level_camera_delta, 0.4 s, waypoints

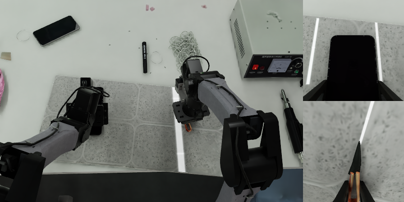R 169 833 345, -1 100 1, 96 1 27, 17. L -148 833 372, -2 79 62, 100 0 3, 77. Camera 856, 6 90 44, 100 -6 0

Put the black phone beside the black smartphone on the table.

R528441508502502500486 L496442529496503501488
